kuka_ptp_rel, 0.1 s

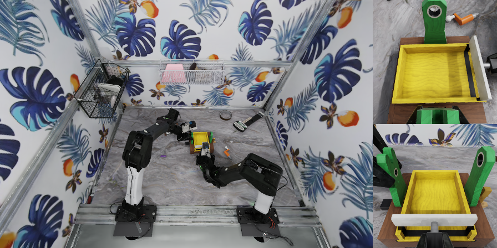R joints 55 106 37 41 47 21, 331 -43 78, 94 8 -33, 8 -100 -1, 16. L joints -20 121 92 -34 44 56, 414 28 103, 5 -76 -64, -100 -6 0, 31. Camera -137 54 907, 63 0 -78, 1 -100 0

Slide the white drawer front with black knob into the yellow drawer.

R: PTP_REL {A1 -0.03, A2 0.01, A3 -0.08, A4 0.14, A5 -0.03, A6 -0.03}
R: GRIP(0.4)
L: GRIP(17.6)
